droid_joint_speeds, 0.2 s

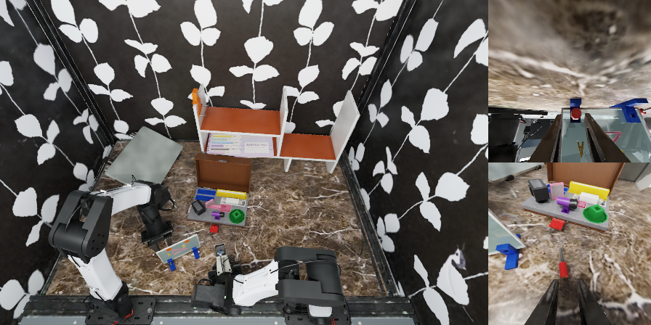R joints 88 102 43 -14 55 65, 150 -8 29, 83 13 -55, 19 -98 6, 28. L joints -14 104 59 -71 20 -37, 178 199 32, -48 -24 -84, 47 -88 -1, 34. Camera -131 -64 882, 65 -1 -76, 0 -100 2

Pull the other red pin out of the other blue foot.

[0.01, 0.02, 0.02, -0.03, 0.02, 0.03, 0.71, 0.00, 0.00, 0.01, 0.00, 0.00, -0.01, 0.64]
